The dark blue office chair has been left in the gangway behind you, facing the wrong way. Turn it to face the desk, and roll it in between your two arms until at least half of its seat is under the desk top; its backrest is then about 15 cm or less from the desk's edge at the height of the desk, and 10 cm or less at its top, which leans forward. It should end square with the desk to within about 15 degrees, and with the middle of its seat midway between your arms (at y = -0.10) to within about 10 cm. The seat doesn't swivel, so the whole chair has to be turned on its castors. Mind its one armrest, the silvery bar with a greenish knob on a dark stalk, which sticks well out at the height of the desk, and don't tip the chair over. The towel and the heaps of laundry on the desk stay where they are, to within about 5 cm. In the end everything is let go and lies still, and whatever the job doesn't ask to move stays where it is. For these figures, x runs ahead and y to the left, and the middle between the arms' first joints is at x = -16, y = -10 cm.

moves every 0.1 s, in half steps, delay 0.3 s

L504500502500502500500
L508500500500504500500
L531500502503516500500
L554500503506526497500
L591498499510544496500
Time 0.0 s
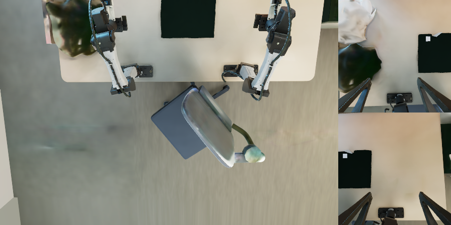C604 R592827292495587549600505501093 L416828290500589546600500500093

L616494495513556494500
L635488483517566492500
L642488475519570491500
L639490464518572490500
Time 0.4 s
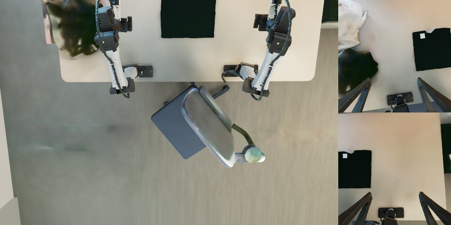C604 R592827292495587549600505501093 L428830290509588546598499481093

L637488455518572487500
L632488443518574487500
L628488433516574485500
L622486420518574484500
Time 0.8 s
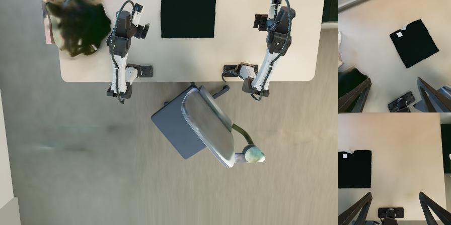C604 R592827292495587549600505501093 L453830283533584544581499442093

L615486413517574482500
L606486402517574482500
L599484395515574481500
L588484386514574480500
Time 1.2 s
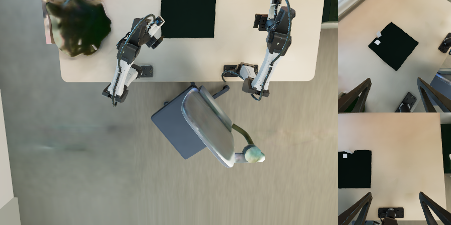C604 R592827292495587549600505501093 L472830270553579532552499415093

L579484381513574478500
L566484373511574477500
L557484369511574477500
L544484364510576475500
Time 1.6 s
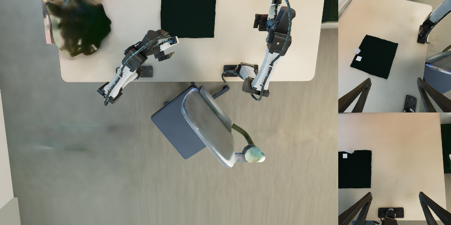C604 R592827292495587549600505501093 L484829254566574515520502402093

L534484362509574474500
L519484359507574475500
L509484357506574473500
L496482361504574472500
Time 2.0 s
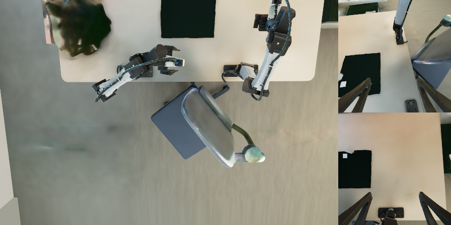C604 R592827292495587549600505501093 L491829229573567487477507403093

L486484365503572473500
L478484380501566475500
L473484392500560476500
L473486419498546480500
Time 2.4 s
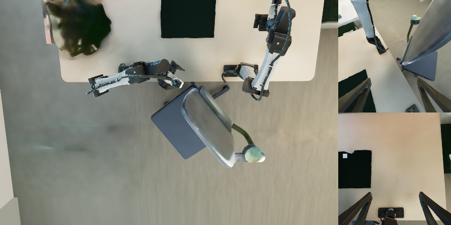C604 R592827292495587549600505501093 L489829208570560461443513419093

L478486436497536484500
L485486460496524487500
L490488474496518490500
L494490484496512493500
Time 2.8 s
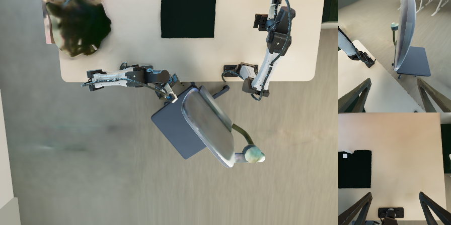C604 R592827292495587549600505501093 L486829196563555446427518434093

L494490487497510494500
L495492488497508494500
L496492490496506496500
L495492491496506496500
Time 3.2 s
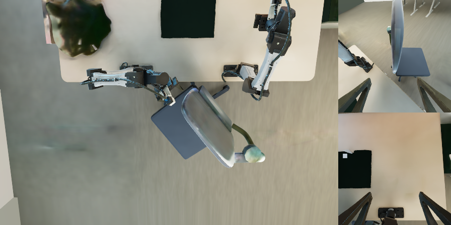C604 R592827292495587549600505501093 L485828194562554443425519436093

L495492491497506497500
L497494494
L499496496
hold
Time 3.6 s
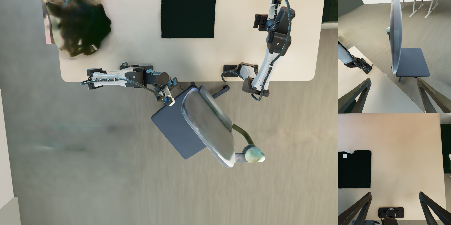C604 R592827292495587549600505501093 L485828193562552441424520438093

hold
hold
hold
L503500497
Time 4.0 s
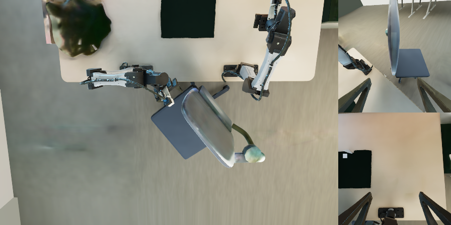C604 R592827292495587549600505501093 L484827193561552441424520438093

L506500495
L518506481
L531514472500494500500
L544522463501490501500
L559530464501484501500
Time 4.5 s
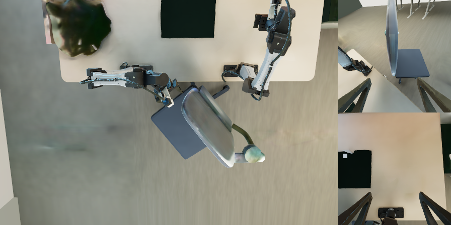C604 R592827292495587549600505501093 L484827191561551439422521440093

L570530464501482501500
L574526469501480501500
L574520469501480499489
L571518468500480497489
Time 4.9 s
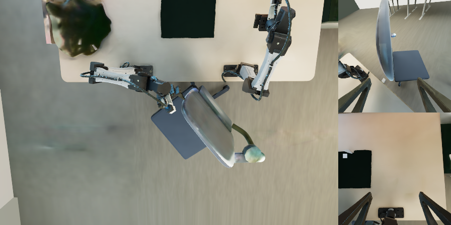C604 R592827292495587549600505501093 L490831181558552437421520443093

L559512476499482496484
L552510483499482496489
L539508495500484497476
L530508500500486497481
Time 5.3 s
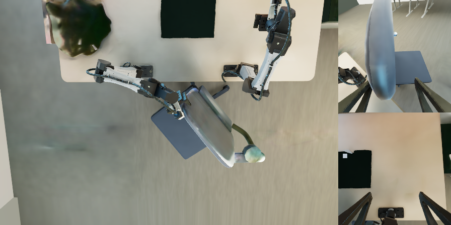C604 R592827292495587549600505501093 L498834174559553439422519441078

L519506507501488499460
L515506508501490499460
L512510508501492501461
L504512502501496504473
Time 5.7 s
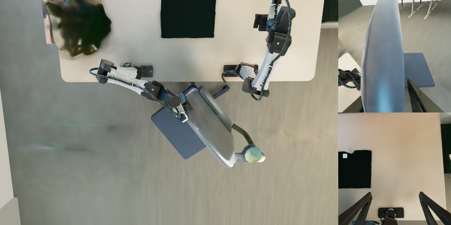C604 R592827292495587549600505501093 L502834173563551442425521437033

L504512502501496504473
L504512502501496504473
L504512502
L504512502
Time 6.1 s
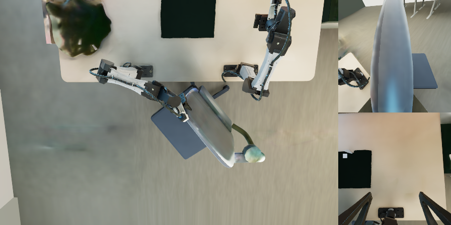C604 R592827292495587549600505501093 L502834173564551442426522437028

L504512502
L504512502
L504512502
L504512502
L504512502
L504512502
L504510502
L504510502
L506510500501498504490
L509510498501500504490
L512508495500504503490
L515508489501508504490
L521508481500516503490
L523502474499524501490
L526500466499532501490
L525500459499538501490
L520500453497544500490
L511506447497550503490
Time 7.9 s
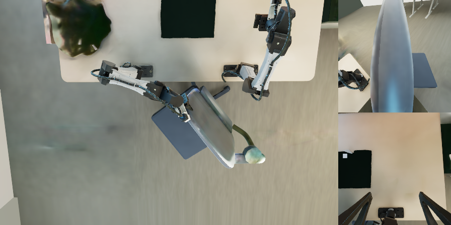C604 R592827292495587549600505501093 L506834173561552440423522440028

L499506445497556503490
L490506441497562503490
L482506441497568503490
L473506441497574503490
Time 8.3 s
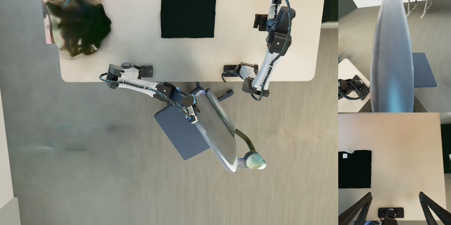C604 R592827292495587549600505501093 L516834170555553435417521448028

L465506446496580501490
L456506451494584503490
L440506457493584501490
L426504462493586501490
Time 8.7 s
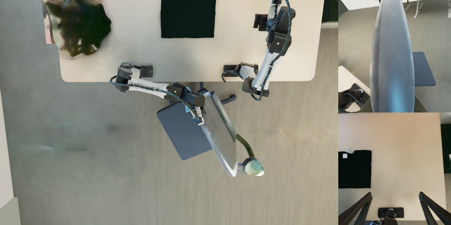C604 R592827292495587549600505501093 L522834168546554430412521458028

L404504462491586502490
L389504460490588504490
L375504451488586505490
L366504443485588508490
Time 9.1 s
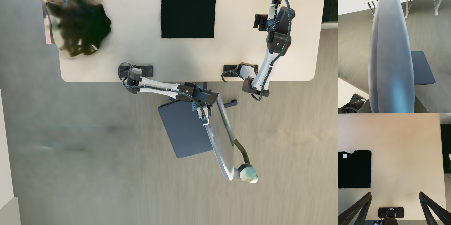C604 R592827292495587549600505501093 L528834169534556424406523475029

L356504433484588509490
L351502424482588513490
L346502418482586513490
L343502412482586516490
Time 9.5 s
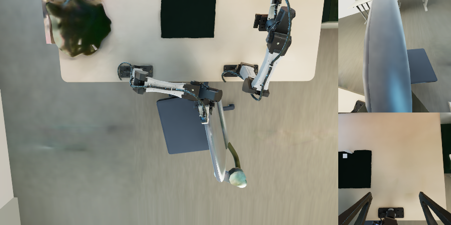C604 R592827292495587549600505501093 L526834169524558422404525489030

L342502408482582516490
L343502409482580519490
L347502414483574520490
L500500500500500500490
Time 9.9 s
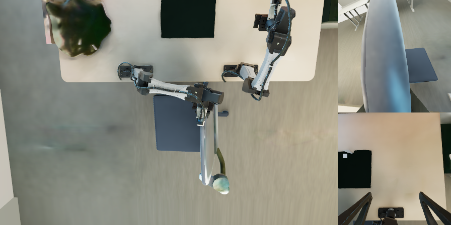C604 R592827292495587549600505501093 L520835163508558419404525508030

L500500500500500500490
L510500508501494499490
L511500512502494496490
L513500515503494495490
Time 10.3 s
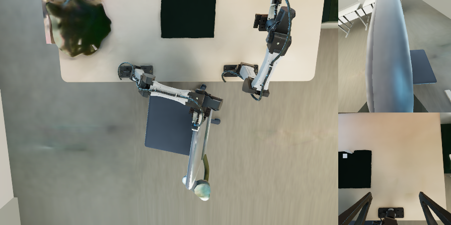C604 R592827292495587549600505501093 L515834158499556417404521516028

L513500515503494495490
L513500515503494495490
L513500515503494495490
L513500515503496495540
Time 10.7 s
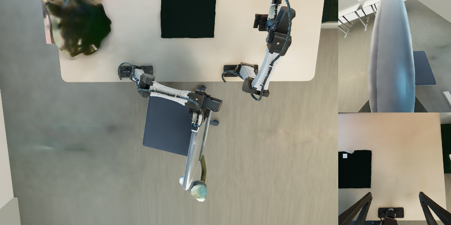C604 R592827292495587549600505501093 L515834158499556417404521515028

L513500515504496496540
L509500513503496497540
L492498500500502503528
L482496489498504504522
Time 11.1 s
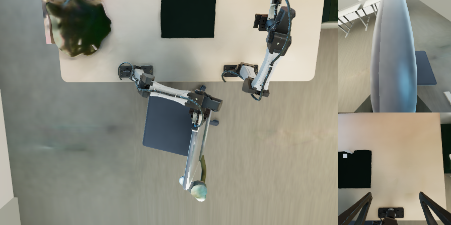C604 R592827292495587549600505501093 L517835160503557418404524513065

L482496489500504506510
L484496491500504506500
L485496492498504504500
L492496497
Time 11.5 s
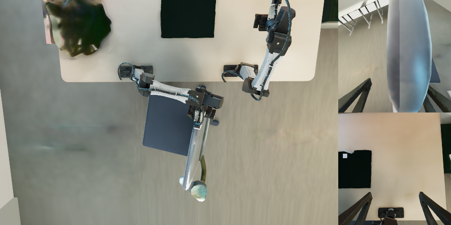C604 R592827292495587549600505501093 L518835161505557418404525512092

L496498501498500504500
L497496505
L500496524501490507500
L503496543502482509500
